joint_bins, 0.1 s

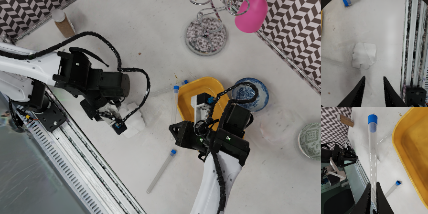R joints 23 100 76 -60 -45 -12, 262 -61 147, -22 67 -70, 52 -53 -67, 12. L joints -46 77 51 -54 11 47, 152 105 95, -3 -27 -96, -100 6 1, 39. Camera 148 -133 900, 16 19 -97, 76 -65 0

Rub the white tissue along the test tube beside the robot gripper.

128 128 129 127 128 128 0 127 129 126 131 128 128 103
